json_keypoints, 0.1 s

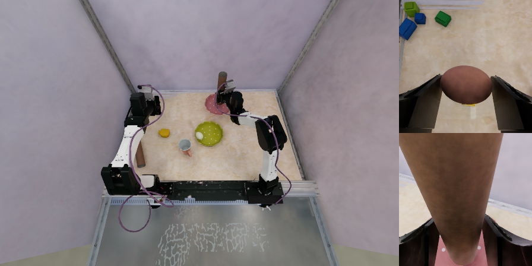R 560 -81 208, 93 38 -1, 38 -93 0, 49. L 397 306 270, 89 -1 -45, -1 -100 0, 58. Camera -167 25 965, 49 3 -87, 1 -100 -3
{"right": {"points": [448.7, -126.0, 209.4, 547.0, -49.0, 207.6, 572.9, -112.9, 207.8]}, "left": {"points": [290.0, 306.8, 323.9, 396.8, 266.7, 270.0, 397.5, 344.6, 269.7]}}

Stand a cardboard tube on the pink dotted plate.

{"right": {"points": [448.6, -121.3, 185.5, 547.8, -47.1, 182.7, 571.4, -104.6, 182.7]}, "left": {"points": [290.1, 306.6, 324.1, 396.9, 270.1, 270.0, 397.4, 341.1, 269.7]}}
